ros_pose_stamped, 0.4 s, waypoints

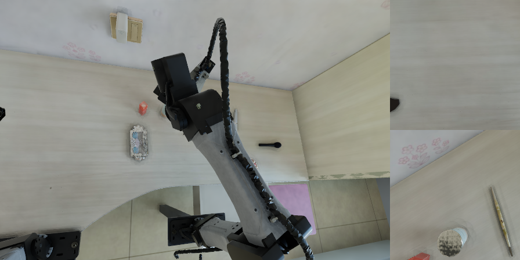R 394 -127 223, 58 -25 -78, -51 -85 -11, 93. L 279 269 309, 47 -2 -88, -4 -100 1, 93. Camera 146 8 705, 27 -32 -91, -4 -95 32
right_pose: {position: {x: 0.3936, y: -0.1274, z: 0.2234}, orientation: {x: 0.903, y: -0.268, z: 0.333, w: 0.040}}
right_gripper: {position: 0.0928}
left_pose: {position: {x: 0.2792, y: 0.2689, z: 0.3093}, orientation: {x: 0.970, y: -0.017, z: 0.243, w: 0.008}}
left_gripper: {position: 0.0932}

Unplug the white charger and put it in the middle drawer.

right_pose: {position: {x: 0.4878, y: 0.0167, z: 0.2799}, orientation: {x: 0.905, y: -0.030, z: 0.425, w: 0.015}}
right_gripper: {position: 0.0929}
left_pose: {position: {x: 0.2791, y: 0.2689, z: 0.3093}, orientation: {x: 0.970, y: -0.017, z: 0.243, w: 0.009}}
